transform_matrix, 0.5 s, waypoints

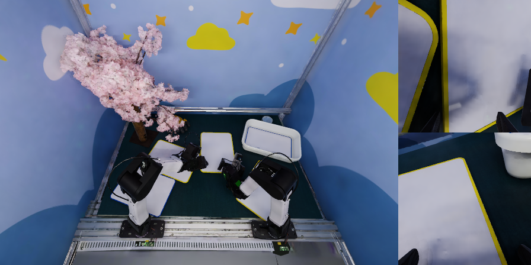R 348 -145 23, 92 -9 -39, -19 -96 -22, 96. L 326 24 29, 33 -53 -78, -1 -83 55, 56. Camera -126 55 888, 63 -1 -78, 0 -100 1
right matrix: 0.351 -0.186 0.918 0.348 -0.274 -0.958 -0.089 -0.145 0.895 -0.221 -0.387 0.023; gripper: 0.096
left matrix: 0.942 -0.014 0.335 0.326 0.174 -0.832 -0.526 0.024 0.286 0.554 -0.782 0.029; gripper: 0.056

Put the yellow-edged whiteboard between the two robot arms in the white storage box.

right matrix: 0.393 -0.138 0.909 0.346 -0.269 -0.963 -0.030 -0.116 0.879 -0.233 -0.416 0.020
left matrix: 0.958 0.008 0.287 0.316 0.159 -0.847 -0.507 0.023 0.239 0.531 -0.813 0.015
